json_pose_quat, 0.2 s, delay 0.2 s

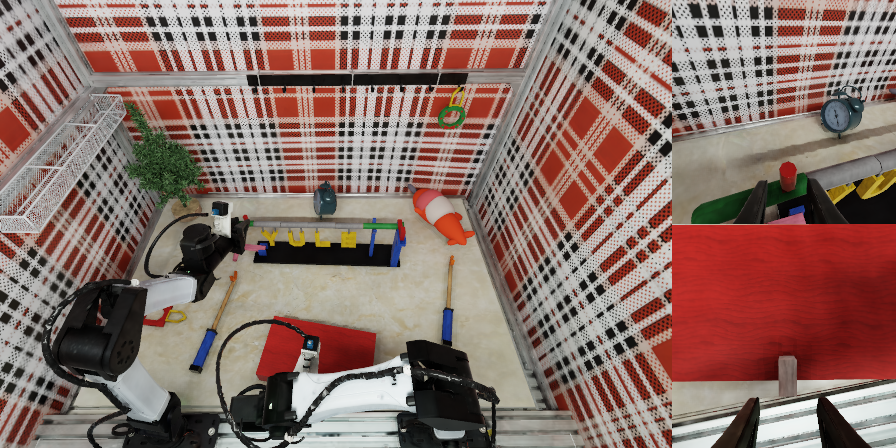R 74 -5 94, 46 -9 -88, -19 -98 0, 41. L 481 201 177, 93 -30 -20, -30 -95 2, 29. Camera -124 -61 882, 65 -1 -76, -1 -100 0
{"right": {"position": [0.074, -0.005, 0.094], "rotation": [0.022, 0.966, -0.093, 0.240], "gripper": 0.041}, "left": {"position": [0.481, 0.201, 0.177], "rotation": [0.102, 0.767, -0.114, 0.623], "gripper": 0.029}}

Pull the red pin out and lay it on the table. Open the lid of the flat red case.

{"right": {"position": [0.084, -0.006, 0.078], "rotation": [0.019, 0.966, -0.091, 0.240], "gripper": 0.042}, "left": {"position": [0.497, 0.196, 0.170], "rotation": [0.101, 0.771, -0.116, 0.618], "gripper": 0.028}}
